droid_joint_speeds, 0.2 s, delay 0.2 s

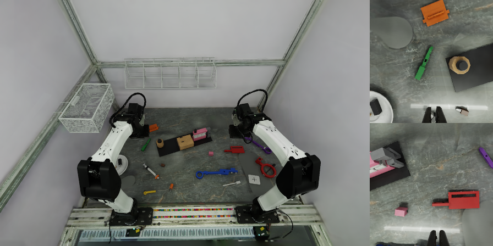R joints 13 92 82 -58 2 13, 366 -233 181, 36 4 -93, -1 -100 -4, 4. L joints -5 91 82 -58 -2 -5, 369 278 185, 38 1 -93, 2 -100 0, 6. Camera -114 58 871, 64 -2 -77, -2 -100 1

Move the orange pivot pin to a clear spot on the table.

[0.13, 0.05, 0.55, -0.39, 0.03, 0.09, 0.96, -0.09, 0.05, 0.54, -0.41, 0.00, -0.06, 0.95]
